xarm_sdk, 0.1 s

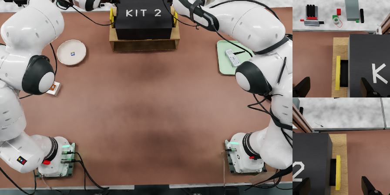R 749 -179 300, 40 2 -92, 3 -100 -1, 90. L 749 217 299, 42 0 -91, 1 -100 0, 90. Camera -57 17 1048, 33 0 -94, -2 -100 0
right.set_servo_cartesian([749.3, -179.1, 300.0, -179.2, -23.4, 1.3])
right.set_gripper_position(850)
left.set_servo_cartesian([749.3, 217.3, 299.4, -179.9, -25.2, 0.5])
left.set_gripper_position(849)

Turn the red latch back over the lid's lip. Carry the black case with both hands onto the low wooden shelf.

finish()
